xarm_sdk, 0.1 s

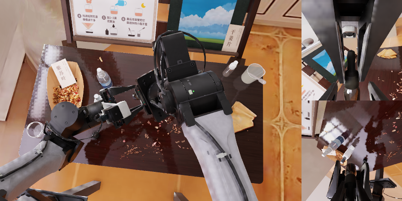R 325 -14 216, 15 46 -88, -74 -54 -40, 18. L 333 -2 181, 53 -85 -3, -79 -48 -39, 50. Camera 179 -53 760, 24 3 -97, 14 -99 0
right.set_servo_cartesian([324.7, -13.8, 216.1, -155.3, 14.9, -47.3])
right.set_gripper_position(166)
left.set_servo_cartesian([333.2, -2.1, 181.1, -93.7, -66.9, -144.6])
left.set_gripper_position(464)

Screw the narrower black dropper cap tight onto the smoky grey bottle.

right.set_servo_cartesian([325.7, -14.7, 215.2, -155.6, 14.5, -47.4])
right.set_gripper_position(128)
left.set_servo_cartesian([320.9, 10.2, 178.6, -95.2, -67.7, -144.1])
left.set_gripper_position(467)
